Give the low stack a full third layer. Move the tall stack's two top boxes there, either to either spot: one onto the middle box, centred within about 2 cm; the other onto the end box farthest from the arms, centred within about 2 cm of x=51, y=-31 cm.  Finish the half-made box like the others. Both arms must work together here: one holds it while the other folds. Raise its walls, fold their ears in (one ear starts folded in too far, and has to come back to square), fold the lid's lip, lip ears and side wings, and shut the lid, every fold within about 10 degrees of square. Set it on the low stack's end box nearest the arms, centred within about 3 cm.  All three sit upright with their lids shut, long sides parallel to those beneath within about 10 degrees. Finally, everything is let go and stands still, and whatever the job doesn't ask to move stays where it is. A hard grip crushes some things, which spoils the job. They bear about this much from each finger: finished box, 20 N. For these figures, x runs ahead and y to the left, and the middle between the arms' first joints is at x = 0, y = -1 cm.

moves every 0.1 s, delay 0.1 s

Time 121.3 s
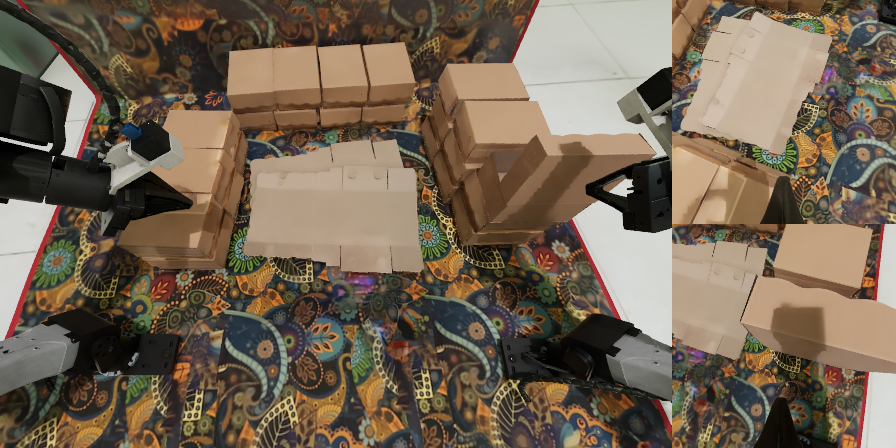C563 R583582301486581557597501523000 L447598305565574518530497405000

R506501502502503499500
R502500501
R502499501
R503499502
R502499502
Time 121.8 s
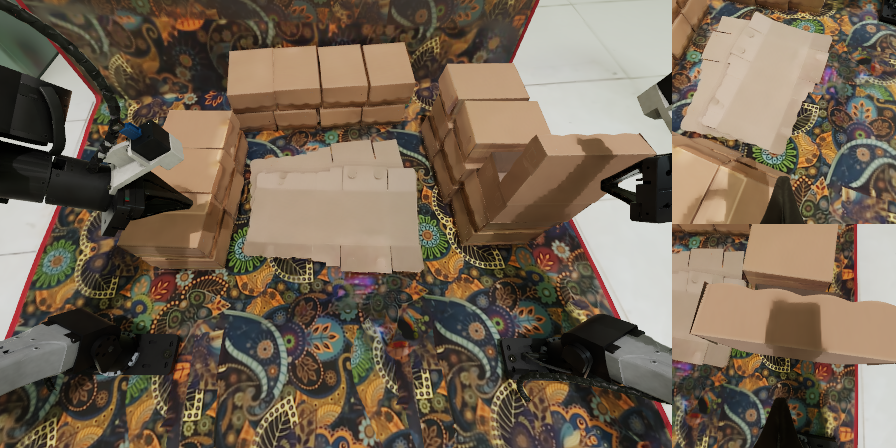C563 R586582301491581558599500516000 L447598305565574518530497405000

R501498503
R501498503
R500498503
R500499502
hold
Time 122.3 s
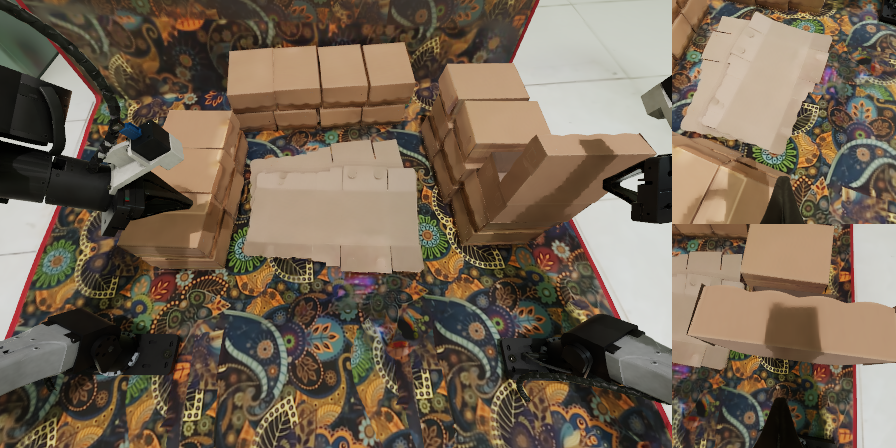C563 R587582302491580559599499515000 L447598305565574518530497405000

hold
hold
hold
R501499512500501501500
R501497525502503501500
R500499531501503501500
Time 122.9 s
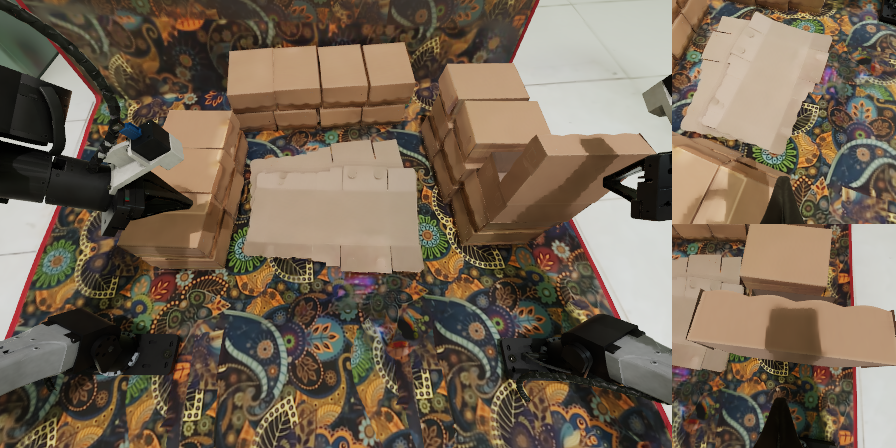C563 R588582303493580560599499513000 L447598305565574518530497405000

R495501533501501501500
R494504530501500502500
R494506528500500502500
R494510528
R494514529498499501500
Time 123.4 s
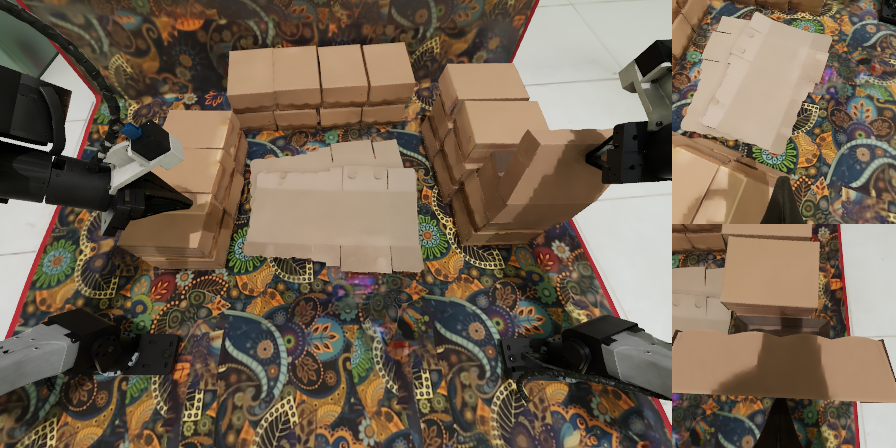C563 R588586316497581559600498507000 L447598305565574518530497405000

R495520529497499501500
R495523530496499501500
R495526525496499501500
R495524520497499502500
R495518514498499502500
